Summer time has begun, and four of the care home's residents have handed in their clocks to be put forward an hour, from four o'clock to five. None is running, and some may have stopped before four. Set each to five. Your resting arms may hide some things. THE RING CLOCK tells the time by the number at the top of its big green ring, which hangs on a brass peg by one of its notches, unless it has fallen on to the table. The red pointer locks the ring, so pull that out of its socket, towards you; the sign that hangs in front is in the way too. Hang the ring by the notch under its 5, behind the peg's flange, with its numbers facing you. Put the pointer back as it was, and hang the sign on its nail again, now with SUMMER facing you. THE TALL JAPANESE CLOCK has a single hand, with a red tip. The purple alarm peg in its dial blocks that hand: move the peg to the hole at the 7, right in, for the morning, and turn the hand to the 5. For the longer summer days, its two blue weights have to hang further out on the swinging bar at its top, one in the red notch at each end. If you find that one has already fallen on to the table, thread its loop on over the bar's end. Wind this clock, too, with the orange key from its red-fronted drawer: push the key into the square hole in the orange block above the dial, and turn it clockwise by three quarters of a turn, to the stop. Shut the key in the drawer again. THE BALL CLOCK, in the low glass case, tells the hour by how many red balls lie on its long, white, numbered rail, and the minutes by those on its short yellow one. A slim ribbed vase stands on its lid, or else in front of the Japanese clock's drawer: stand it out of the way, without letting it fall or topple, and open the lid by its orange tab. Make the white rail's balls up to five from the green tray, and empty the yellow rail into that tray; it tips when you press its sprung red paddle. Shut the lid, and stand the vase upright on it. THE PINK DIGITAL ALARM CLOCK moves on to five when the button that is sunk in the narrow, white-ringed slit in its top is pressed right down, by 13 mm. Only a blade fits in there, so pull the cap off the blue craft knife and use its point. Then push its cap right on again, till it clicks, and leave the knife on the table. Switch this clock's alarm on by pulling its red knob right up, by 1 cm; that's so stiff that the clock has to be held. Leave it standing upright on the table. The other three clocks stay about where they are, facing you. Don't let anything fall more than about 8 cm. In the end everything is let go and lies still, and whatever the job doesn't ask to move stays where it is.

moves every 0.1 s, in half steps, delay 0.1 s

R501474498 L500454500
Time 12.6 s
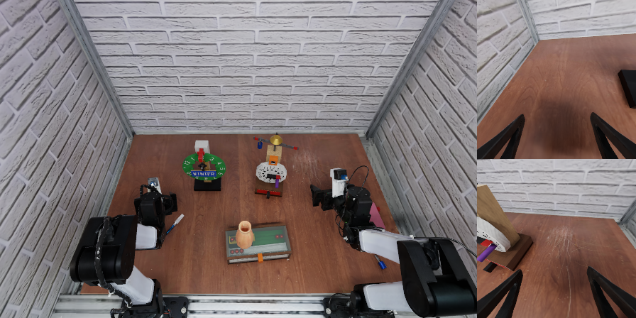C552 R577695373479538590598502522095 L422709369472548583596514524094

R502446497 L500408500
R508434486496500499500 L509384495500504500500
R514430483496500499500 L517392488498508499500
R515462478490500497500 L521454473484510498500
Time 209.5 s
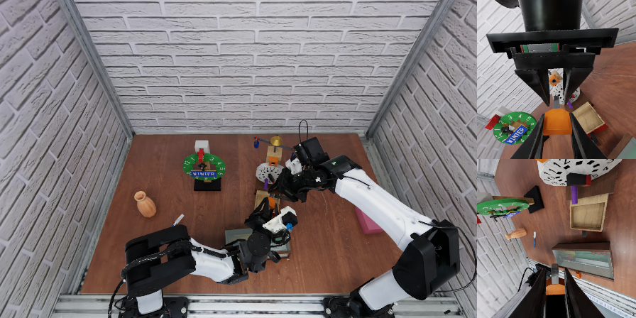C552 R527675351440578514576562479026 L526674344527502596574564477033

R535446492
R526454490
R516464487
R508474486
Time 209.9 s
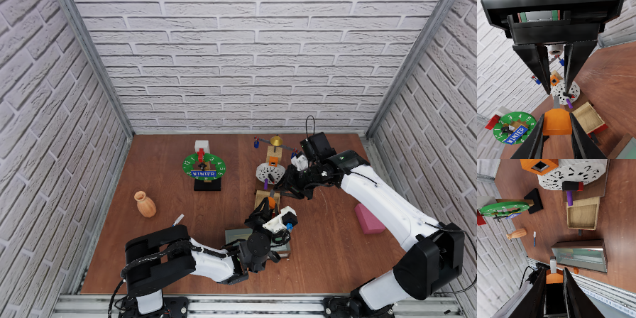C552 R531671351440579514576562478026 L526674344527502596574564477033

R505478491
R505476494505498504500
R502478497505498504500
R501484498
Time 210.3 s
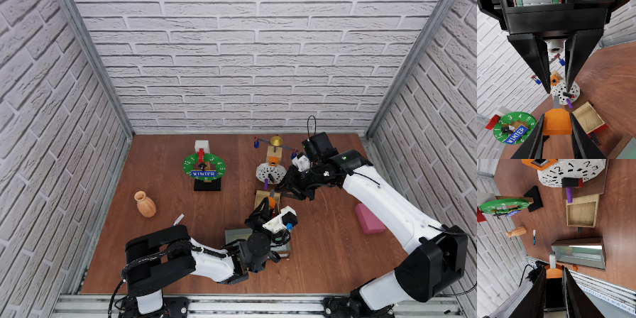C552 R531669350439578514576562479026 L526674344527502596574564477033

R500492500
hold
hold
hold
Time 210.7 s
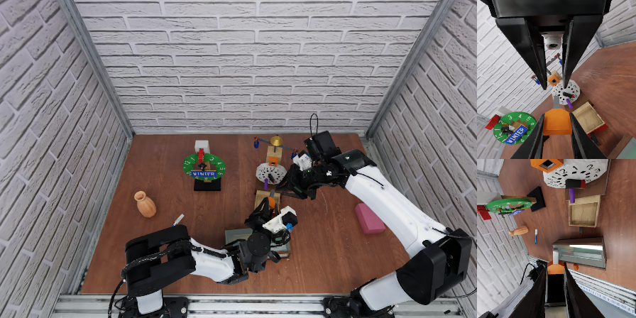C552 R531668349439578514575563480026 L526674344527502596574564477033

hold
R517486498501502498500 L502502514497498485490
R535468494504500498500 L505504529494496469490
R555470492512500491500 L506506541491494457490
R564478487520496485500 L508506545490492451490
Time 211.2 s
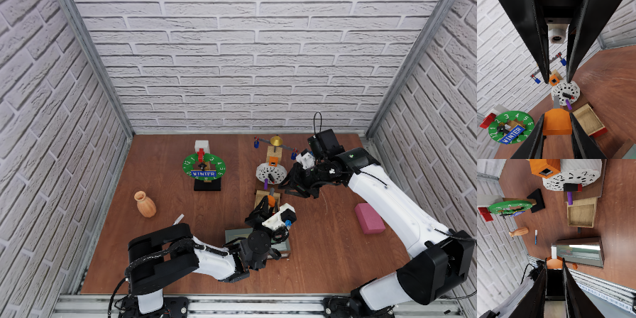C552 R536664350439578517575563481026 L526676348525502597580556478033

R575496483527494475500 L508504542488492447490
R587514487532494466500 L508504542489494446490
R597530490534494460500 L508504542489494446490
R600532492535494459500 L508508542488494447490
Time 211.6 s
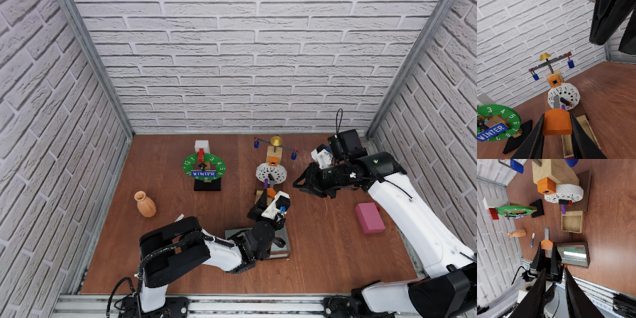C552 R547661348446579529581558493026 L526677355520501598593532480033

R599530497538494458500 L510508546488494447490
R598526501541494458500 L510510549488494447490
R597522506543492458500 L511514557490496461490
R598518508543492458500 L513516561490498477490
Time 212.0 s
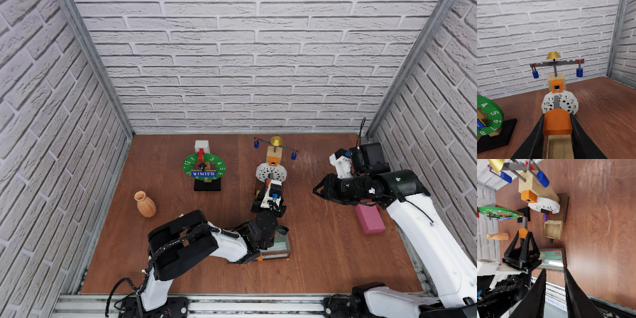C552 R562663345459580543590544504026 L527676364516500599599505484033

R597516510543492458500 L511516541493500489490
R595514511543492458500 L510514520494502498490
R587514512541490461500 L507516501493502502490
R576512514538490464500 L508516496495504503490
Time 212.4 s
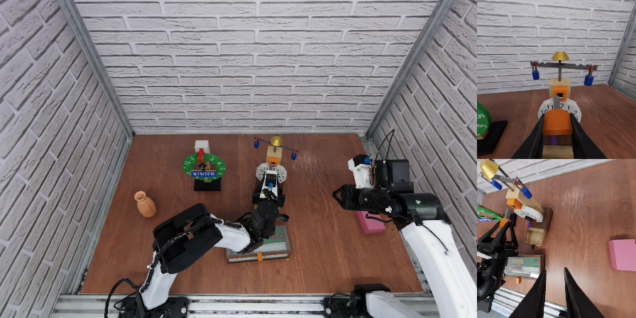C552 R578665344472576559596525513026 L527677370514500599599498486033

R562510515532490469500 L508512496496502505490
R534508514522490479500 L508510496498502506490
R526506515518490484500 L505508497498502506490
R523506513516492487500 L505508497
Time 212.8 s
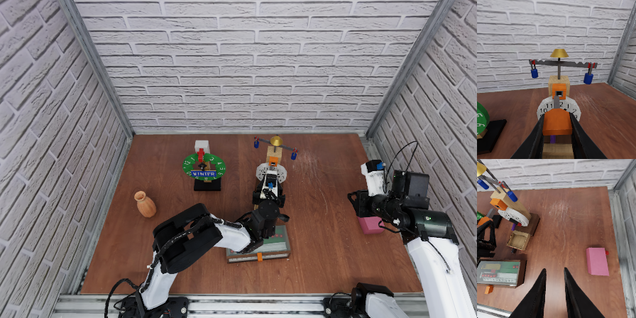C552 R586665344480571567598511518026 L528678370515502599599498485033

R525510510514494488500 L505506497
R519508508513494490500 L502502497
R517508508512494491500
R515508510512496491500
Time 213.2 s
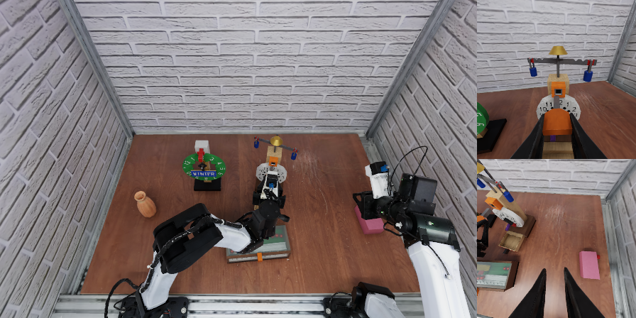C552 R590665344483568571598505520026 L528678370515502599599500485033

R515510510511496493500
R514510508511496493500
R511508509508496496500
R504508508506496499500
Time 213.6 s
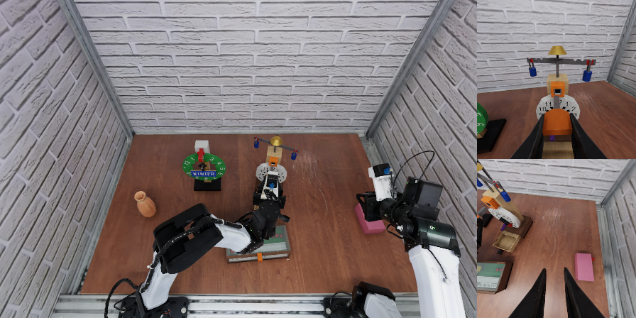C552 R593665344484565574598500520026 L528678370516502599599500484033

R501508508
R498510509
R499512507
R499512507
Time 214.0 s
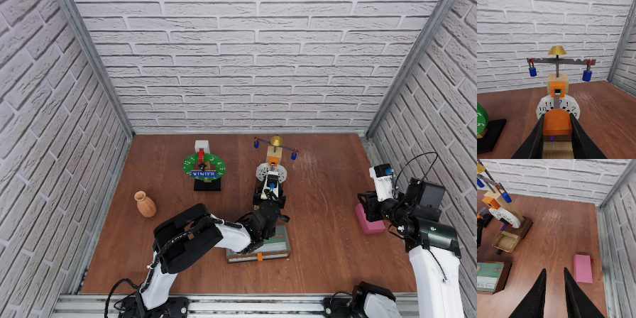C552 R593665345483564575598500522026 L528678370516502599599500484033

R501510506
R501506506
R500502503
R500504503
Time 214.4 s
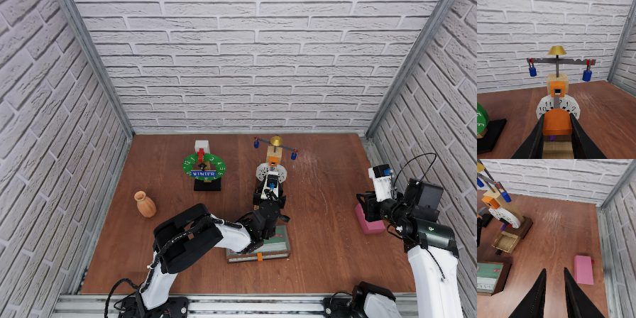C552 R593666345483564575597500522026 L528678370516502599599500484033

hold
hold
hold
hold
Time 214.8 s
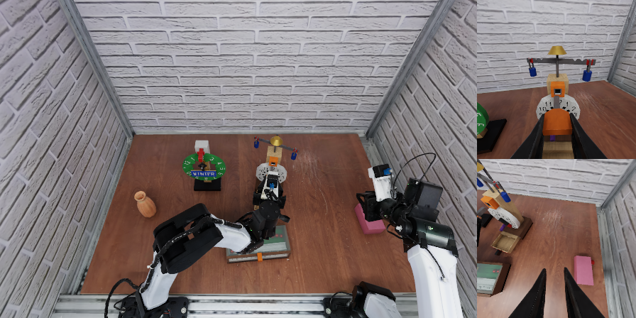C552 R593666346483564575597500522026 L528678370516502599599500484033

hold
L502500504
L503498510500502500490
L506498515
L505496519501504498490
L502496520
L502498517
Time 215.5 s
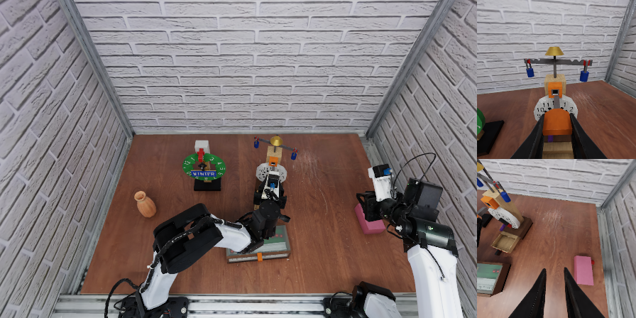C552 R593666346483564575597500522026 L530678370519502598598500481033

L499500517
L499500514
L499500514
L497498513
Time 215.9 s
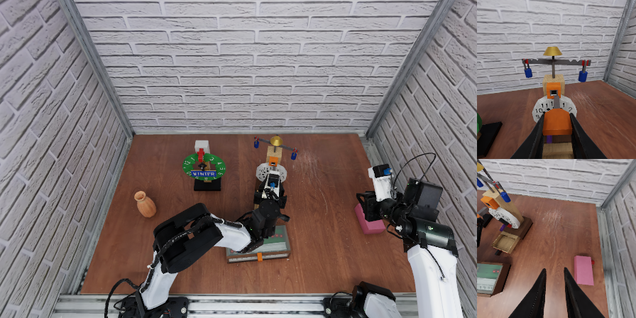C552 R593666346483564575598500522026 L530678370519502598598500481033

L496498512
L497500508
hold
hold
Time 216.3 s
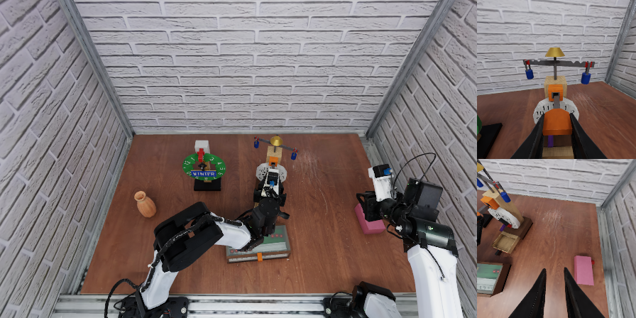C552 R593666346483564575598500522026 L529678372518502598598499482033

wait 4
L499498502
L499498504
L498498506
L498498509
L498500509
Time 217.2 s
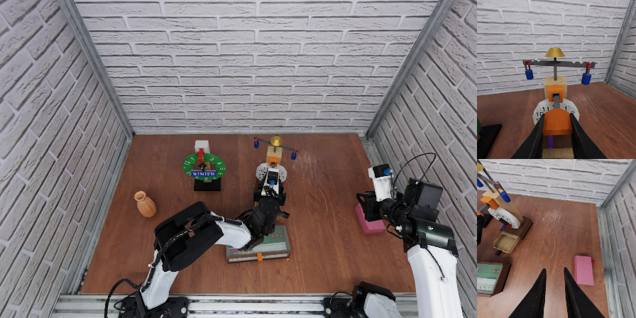C552 R593666346483564575598500522026 L529678372518501598598499482033

L501502508
L501506508
L501506508
L501506511
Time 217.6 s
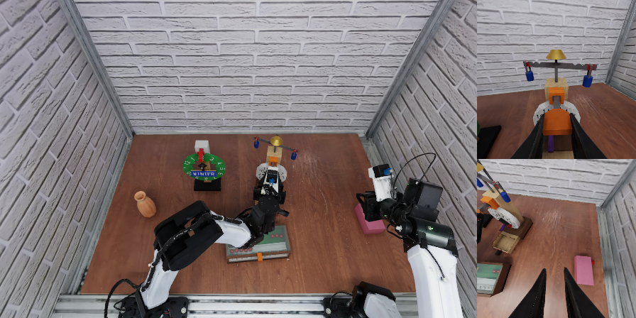C552 R593666346483564575598500522026 L529677373518501598598499482033

L503506510
L501506508
L501506508
L498506509
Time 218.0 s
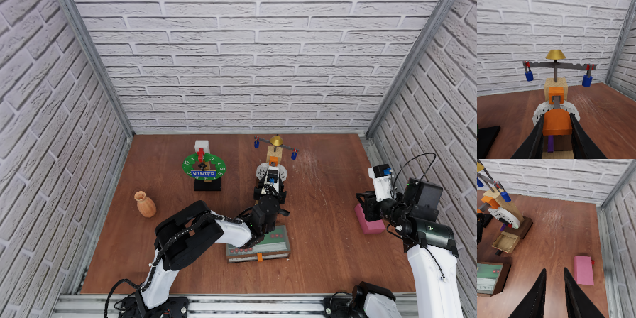C552 R593666346483564575598500522026 L530677373518501598598498482033

L498506509
L499506507
L498506506
L498506506
L496506505
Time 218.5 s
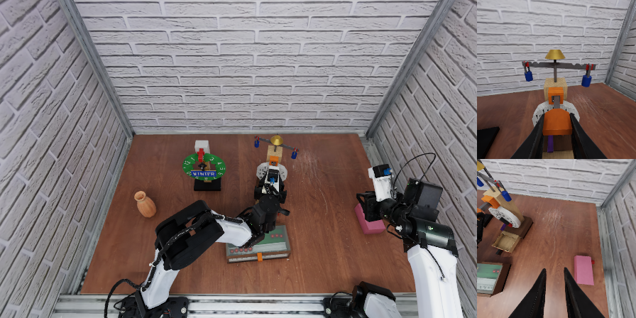C552 R593667345483564575598500522026 L530677374519501598598499481033

L496506502
L496506502
L497506500
L496506502
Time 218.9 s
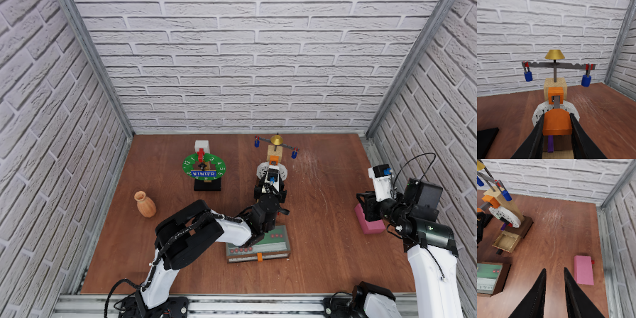C552 R593667345483564575598500522026 L530677374519501598598499481033

L497506500
L497506500
L497506500
L497504500
L497504500
L497504500
L497504500
L501496496
L502496494
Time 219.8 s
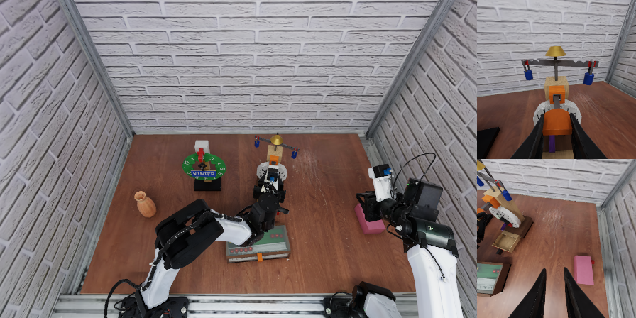C552 R593667345483564575598500522026 L530678375519502598598500481033

L502496494
L502496497
L502496497
L503496500
L503496502
L503496505
L504496508
L503496510
L503496510
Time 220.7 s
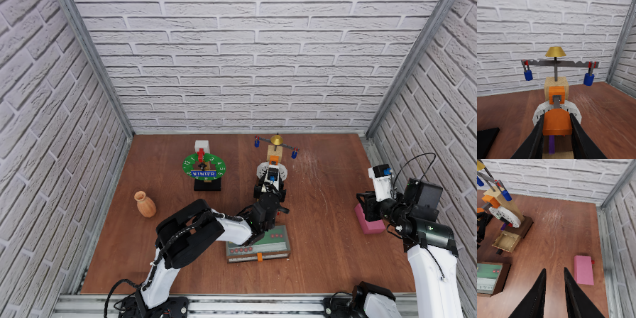C552 R593667345483564575598500522026 L530678376518502598598500482033

L502498507
L501498506
L502498504
L502498504
L502498504
L502498504
hold
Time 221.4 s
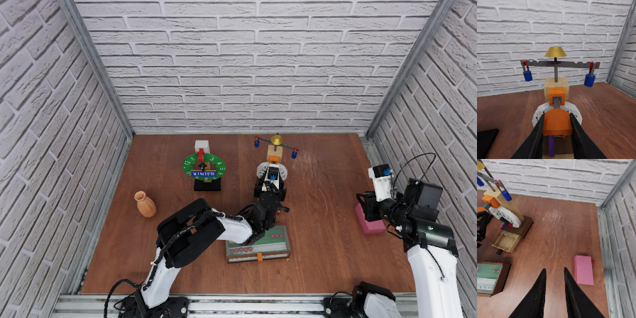C552 R593667345483564575598500522026 L530678377518502598598500482033

hold
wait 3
L500498503
L501498508
L503496512
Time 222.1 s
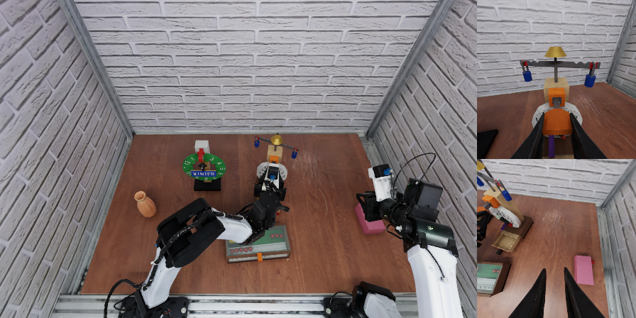C552 R593667345483564575598500522026 L530678377519502598598500481033

L503496512
L503498512
L504498511
L502498507
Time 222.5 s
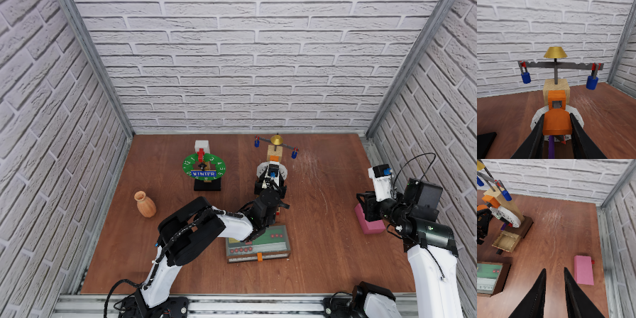C552 R593667345483564575598500522026 L530678379519502598598500481033

L502498504
hold
hold
L500498500506500531490
L500498500511500560490
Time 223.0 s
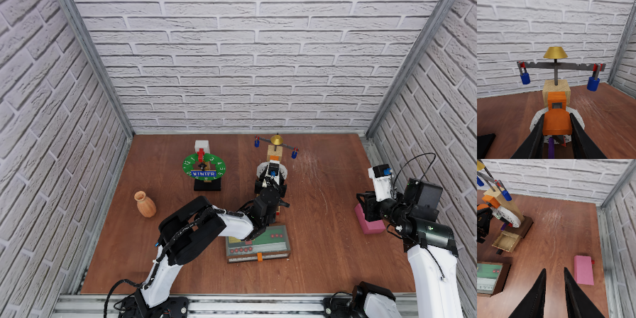C552 R593667345483564575598500522026 L531678380518502598598502481033

L500496500516500586490
L500498500518500600490
L500498500520500607490
L500498500522500611490
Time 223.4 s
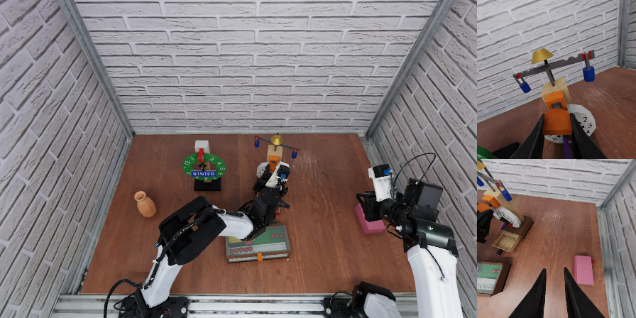C552 R593667345483564575598500522026 L531678380518502598589543483033

L500498500521500613490
L501496498521500613490
L500498497521500613490
L500498497521500613490
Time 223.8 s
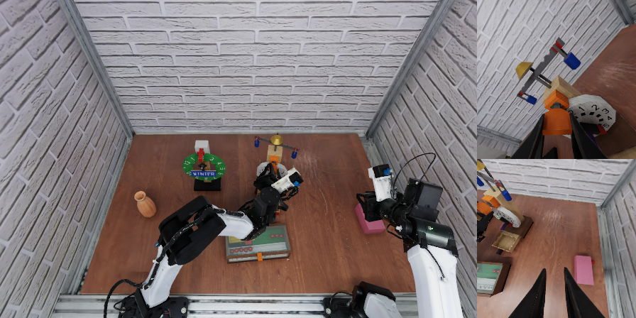C552 R593667345483564575598500522026 L531678380517502598554583488033

L500498497522500614490
L501498498522500614490
L501498498516500584490
L500498497510500551490
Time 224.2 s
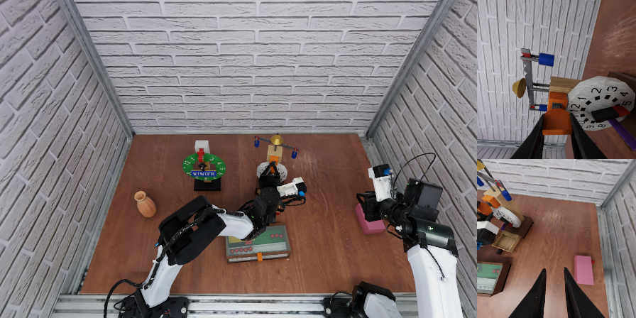C552 R593667345483564575598500522026 L531678380517502599506600497033

L500498497505500527490
L501500498503500512490
L501498498502502507490
hold
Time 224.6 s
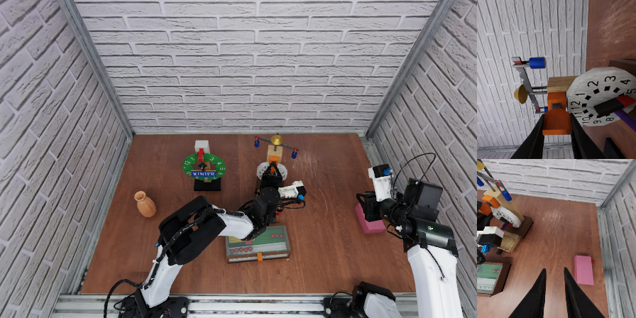C552 R593667345483564575598500522026 L531678380517502599495600499033

hold
hold
hold
L500498497500500497522
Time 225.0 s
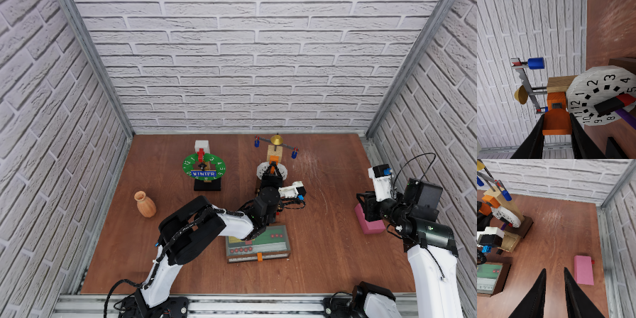C552 R593667345483564575598500522026 L531678380517502599494600499033

L500500497500500497522
L500500497500500497515
hold
hold
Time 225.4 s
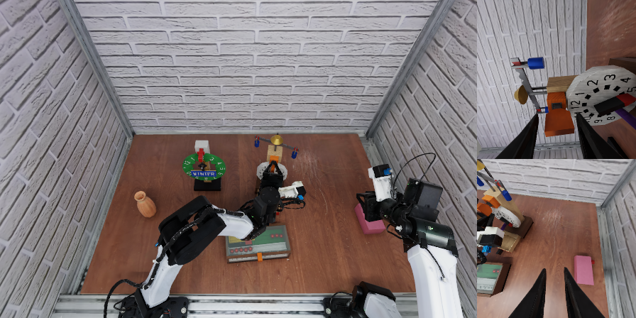C552 R593667345483564575598500522026 L531678380517502599494600499054

hold
L500500497490500454500
L500500497482500410500
L500498497477500375500
L501498498473500357500
L501498498472500348500
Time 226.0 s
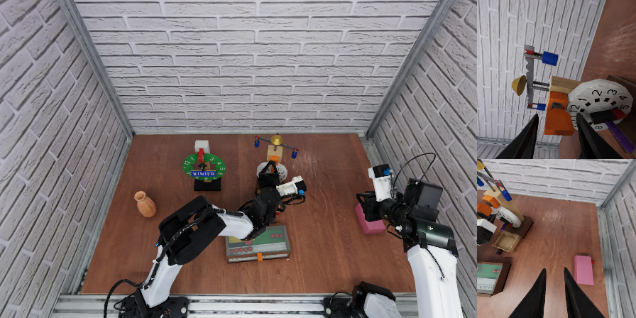C552 R593667345483564575598500522026 L531678380517502598541591491054

L501498498471500342500
L500498497470500341500
L501498498469500338500
L501498498469500338500
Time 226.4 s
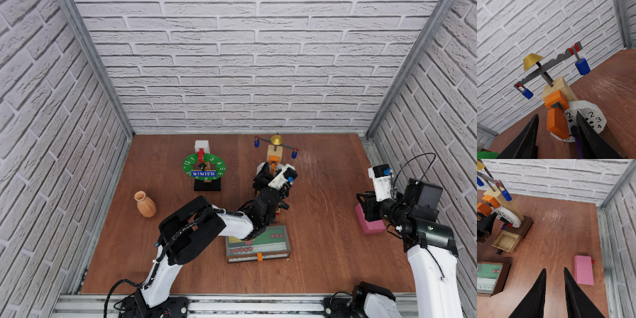C552 R593667345483564575598500522026 L531678380518502598591536483054

L501498498469500338500
L501498498471500340500
L501498498470500341500
L501498498470500341500
